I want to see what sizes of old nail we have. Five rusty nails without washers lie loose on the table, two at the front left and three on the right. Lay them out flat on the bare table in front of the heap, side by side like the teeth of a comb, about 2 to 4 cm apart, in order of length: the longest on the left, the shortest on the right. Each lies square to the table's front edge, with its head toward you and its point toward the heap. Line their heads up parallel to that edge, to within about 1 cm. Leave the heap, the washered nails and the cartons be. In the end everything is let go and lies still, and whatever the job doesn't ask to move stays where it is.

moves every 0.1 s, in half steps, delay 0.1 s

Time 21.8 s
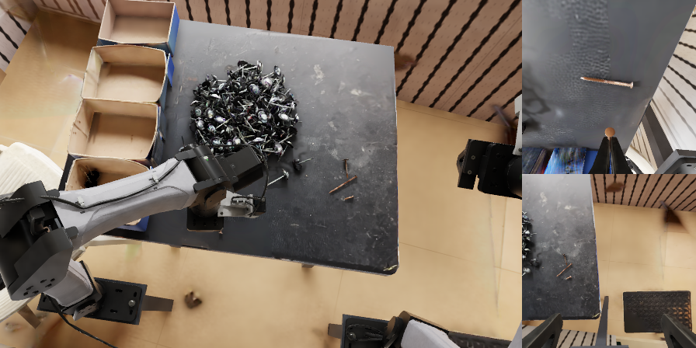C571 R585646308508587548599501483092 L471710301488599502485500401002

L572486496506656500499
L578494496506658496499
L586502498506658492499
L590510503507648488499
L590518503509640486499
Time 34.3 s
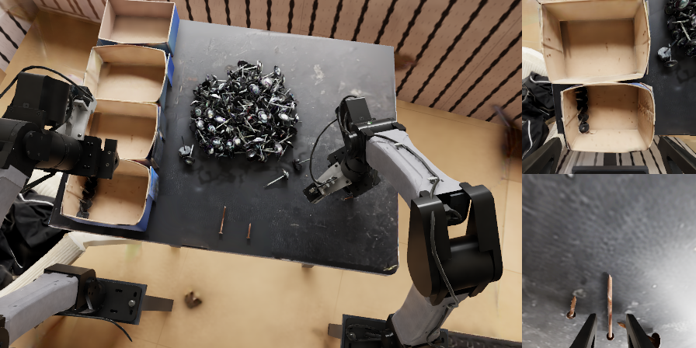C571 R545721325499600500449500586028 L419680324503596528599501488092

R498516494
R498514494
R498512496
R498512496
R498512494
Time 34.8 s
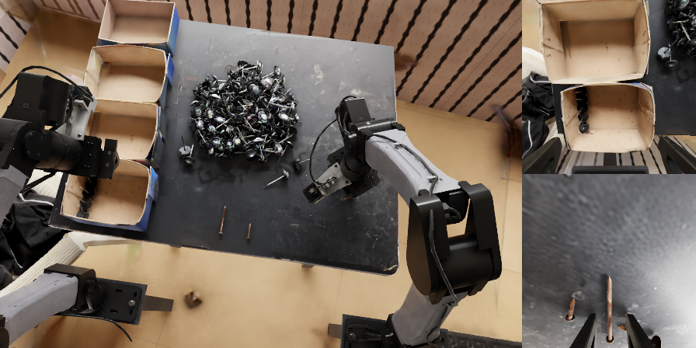C571 R545722326499600500449500586028 L419680324503596528599501488092

R500510492
R500506494
R500506494
R500504494498500500472
R500500494498500500473
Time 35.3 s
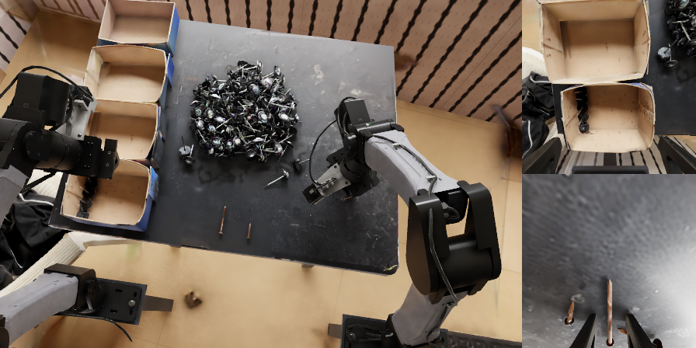C571 R545722325499600500449500586010 L419680324503596528599501488092

R500502494498500500491
R500500496
R500500496
R500500496
R500500496
R500500496
R500500494
R500500496
R500500496
R500500496
R500492496
R500484494
R500458496
R500432494
R496406496498504500499
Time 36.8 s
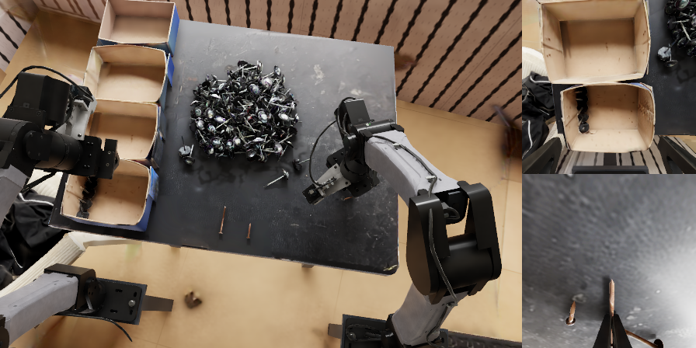C571 R545720325500600498448502586002 L419680324503596528599501488092

R492388500502506500499
R472396491502526500499
R455416480500544500499
R422442466498576500499
R396456461498604500499
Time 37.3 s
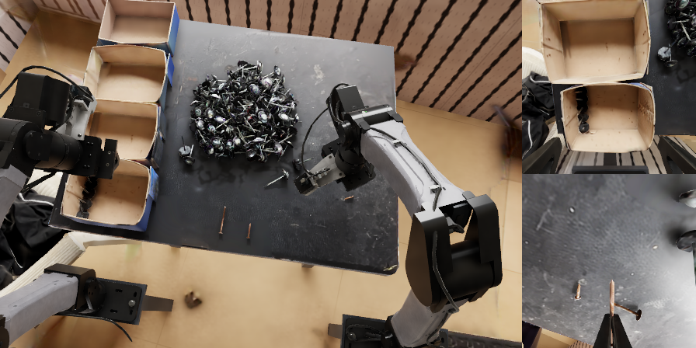C571 R537710324500600498462502592002 L419680324503596528599501488092

R370462459500634502499
R356466463500654502499
R352478464498668502499
R348488462496678504499
R338496458494686504499
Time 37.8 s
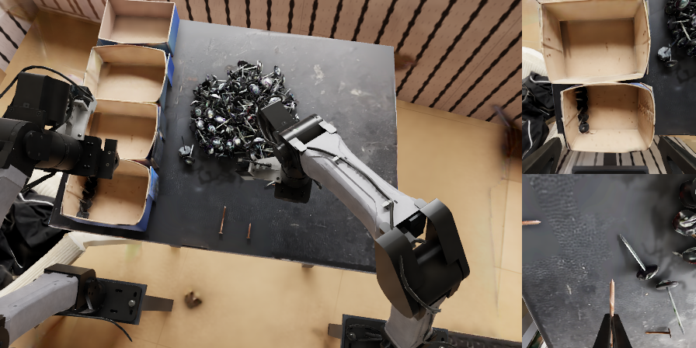C571 R509708316499600500534500594002 L419680324503596528599501488092

R328500455496694506499
R326508455498692508499
R330518455498690508499
R354524461496668506499
R379528470496646506499
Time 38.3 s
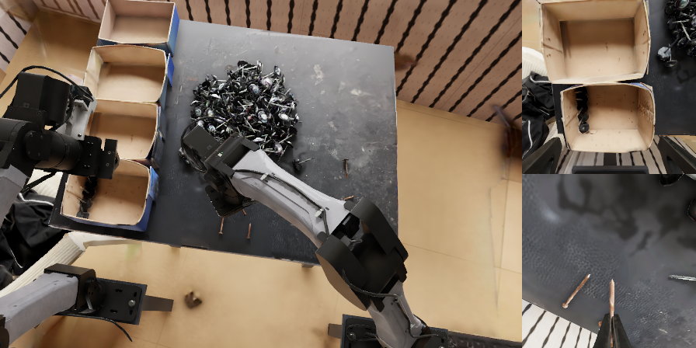C571 R479712309498600503594501533002 L419680324502596528599501488092

R425526482496608504499
R468518492498572502499
R490504503500542504499
R493498512502524506499
R495498514502514504499
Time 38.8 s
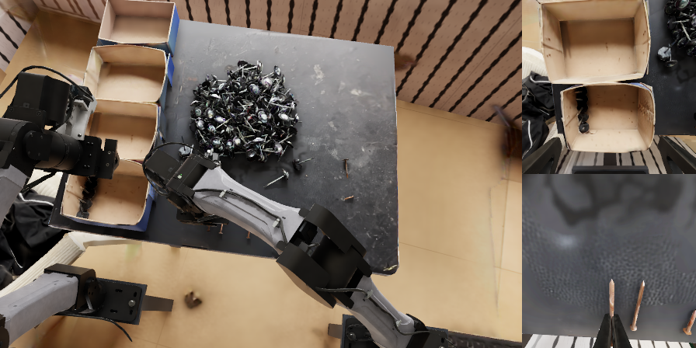C571 R469718304499600502600501490002 L419680324502596528599501488092

R497498510500510504499
R500496508500506502499
R500496508
R500498508
R500496508
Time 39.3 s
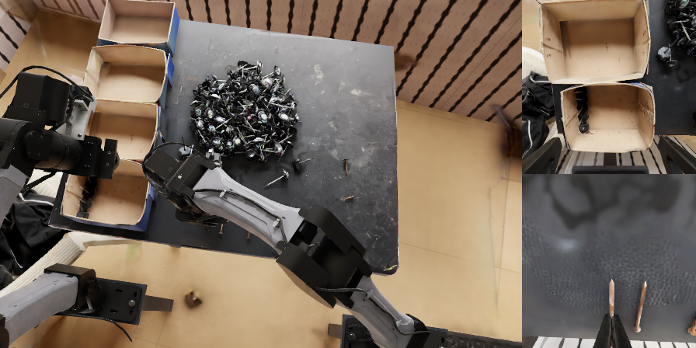C571 R469718304498600502599502488002 L419680324502596528599501488092

R500496508
R500498508
R498498508
R498498506
R496496504
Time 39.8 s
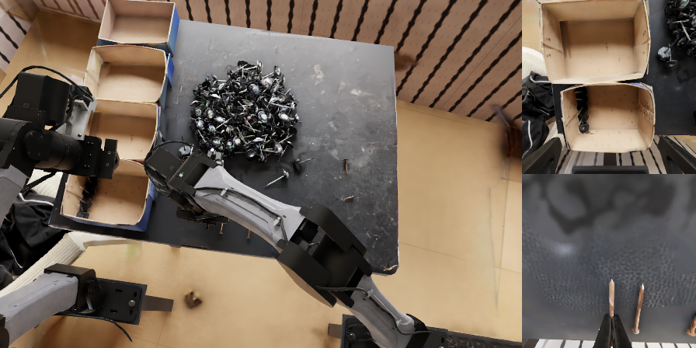C571 R470719305499600502599501487002 L419680324502596528599501488092

R494494502
R494494502
R498496500
hold
hold
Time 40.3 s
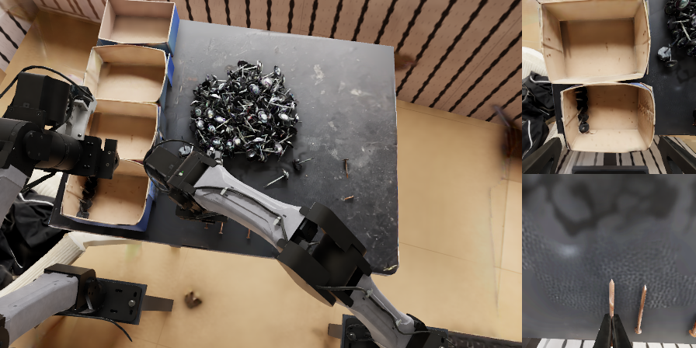C571 R469718306498600502599503487002 L419680324502596528599501488092

R500504498
R498508496498500498499
R498514496
R498520494496500496499
R500518494
R500516494
R502510494
R500508494498500498499
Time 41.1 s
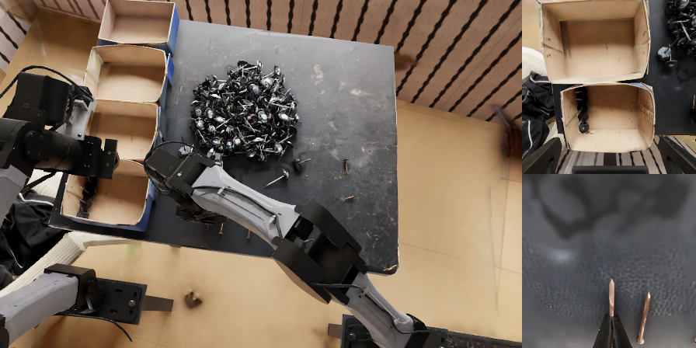C571 R469721305499600501599501486002 L419680324502596528599501488092

R500508494
R500508494
R500506494
R500504496
R500502496
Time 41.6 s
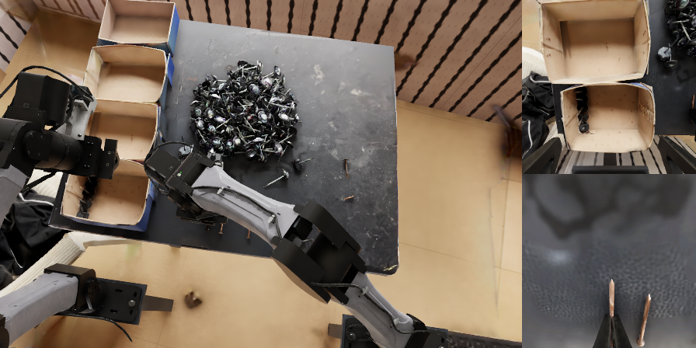C571 R469722305500600500599500486002 L419680324502596528599501488092

R502502498
hold
R502502498500500498516
R502502498500500498516
R502502500500500498512
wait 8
